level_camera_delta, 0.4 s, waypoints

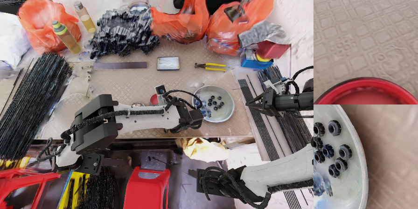R 357 515 217, -56 78 27, 74 62 -26, 27. L -25 547 264, -35 51 79, 92 6 38, 77. Camera 593, -6 91 41, 100 6 0

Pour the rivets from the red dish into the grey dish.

R490504494497502508499 L522510514516501495458
